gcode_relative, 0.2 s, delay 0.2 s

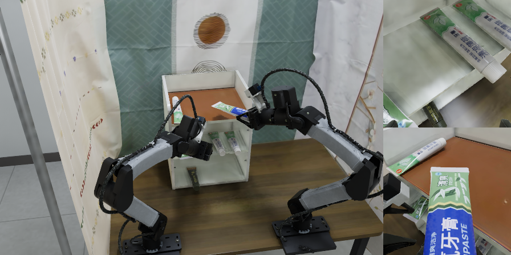R 220 -88 371, 70 63 -34, 66 -75 -4, 37. L 239 60 228, 65 -45 -61, -57 -82 1, 81. Camera -862 248 1061, 83 -12 -55, -15 -99 -1

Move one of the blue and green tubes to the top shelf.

T1 G91 G1 X11.7 Y4.4 Z-1.0 A-0.5 B0.7 C-4.6 S0.0
T2 G91 G1 X-5.0 Y2.1 Z-2.9 A-0.2 B-1.5 C6.0 S80.7
